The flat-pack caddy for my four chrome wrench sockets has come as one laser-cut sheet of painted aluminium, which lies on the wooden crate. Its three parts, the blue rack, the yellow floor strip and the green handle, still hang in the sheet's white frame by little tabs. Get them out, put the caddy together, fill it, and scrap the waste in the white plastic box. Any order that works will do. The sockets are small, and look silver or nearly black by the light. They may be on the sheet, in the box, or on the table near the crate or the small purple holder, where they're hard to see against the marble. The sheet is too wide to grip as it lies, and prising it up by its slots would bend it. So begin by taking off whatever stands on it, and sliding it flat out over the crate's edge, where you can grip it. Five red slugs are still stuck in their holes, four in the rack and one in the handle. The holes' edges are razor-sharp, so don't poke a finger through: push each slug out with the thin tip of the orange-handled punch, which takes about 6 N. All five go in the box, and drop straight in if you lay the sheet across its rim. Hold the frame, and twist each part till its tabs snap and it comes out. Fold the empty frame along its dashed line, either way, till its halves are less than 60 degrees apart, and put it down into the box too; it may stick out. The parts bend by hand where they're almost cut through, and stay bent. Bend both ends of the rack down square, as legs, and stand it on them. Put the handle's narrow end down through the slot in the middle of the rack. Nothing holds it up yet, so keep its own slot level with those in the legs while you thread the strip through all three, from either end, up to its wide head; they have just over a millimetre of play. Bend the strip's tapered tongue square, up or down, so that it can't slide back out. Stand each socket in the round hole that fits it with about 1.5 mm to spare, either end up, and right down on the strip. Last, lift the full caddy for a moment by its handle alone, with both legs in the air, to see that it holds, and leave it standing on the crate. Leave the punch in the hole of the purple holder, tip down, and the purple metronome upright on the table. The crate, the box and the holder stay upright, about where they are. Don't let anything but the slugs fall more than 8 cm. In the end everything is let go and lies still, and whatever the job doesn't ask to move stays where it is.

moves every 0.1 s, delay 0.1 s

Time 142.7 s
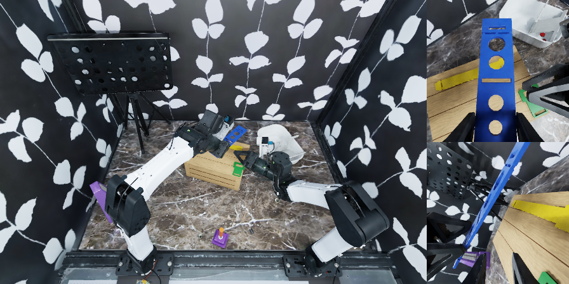C551 R525671371422510561537587533032 L511663372540577550577501437045

R501476504508501504500 L500507498
R501481502506501503500 L500507499
R501488500504500501500 L500507498
R501494500 L500507498
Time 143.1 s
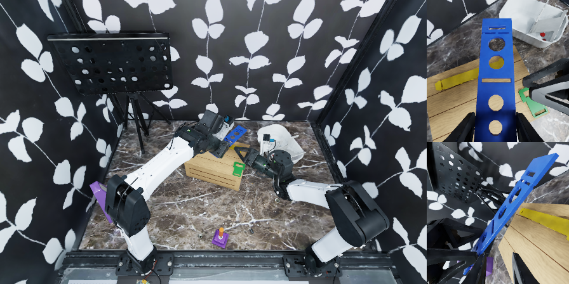C551 R524667372422504563534586537032 L511663372540577550577501437045

R501496499 L500507498
L500507499
L500506499
R500503500 L500505499
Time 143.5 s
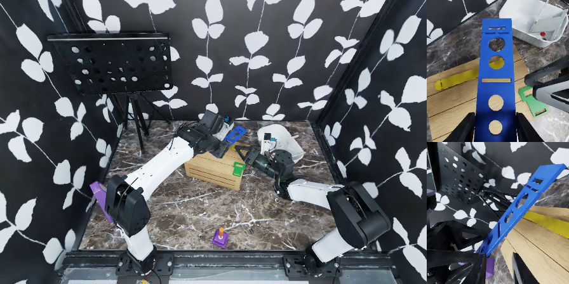C551 R525664372422502563534586539032 L511663372540577550577501437045

R500504500 L500505499
R500504500 L500505499
R499504500 L500504499
R499503499 L500503499
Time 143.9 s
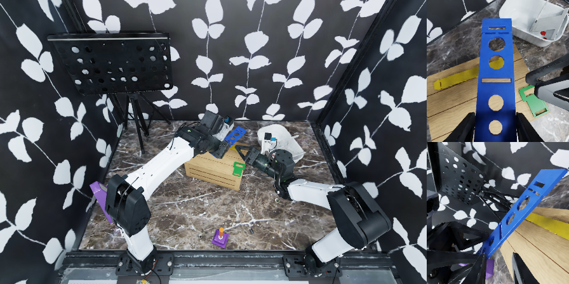C551 R525664373423501563534585539032 L511664372540577549577501437045

R499503500
R499503500
R499502500
hold
